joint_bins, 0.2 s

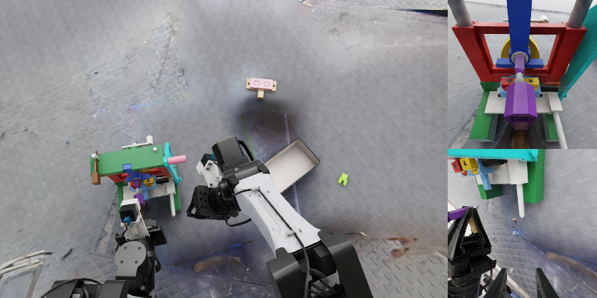R joints 5 102 56 -40 -38 16, 297 -37 149, 2 62 -79, -17 -77 -61, 33. L joints -17 112 12 76 -9 -5, 349 87 125, 91 -11 -40, -12 -99 1, 14. Camera 165 -64 875, 34 -10 -93, -29 -96 0

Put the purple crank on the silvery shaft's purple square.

128 128 128 128 128 128 87 128 128 128 128 128 128 0
